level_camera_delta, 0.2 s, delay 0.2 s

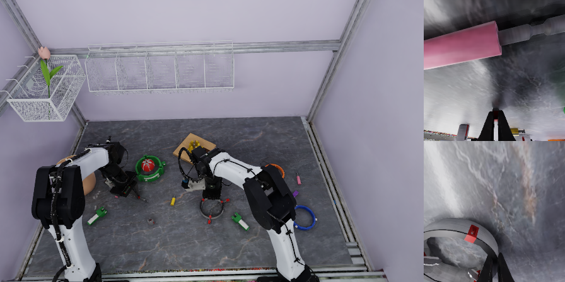R 0 866 425, 1 100 -1, 13 1 99, 7. L -304 870 429, 35 92 -16, 40 1 92, 7. Camera 888, 0 78 63, 100 1 0

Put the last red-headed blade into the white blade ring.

R500500501500500500515 L500500500500500500493
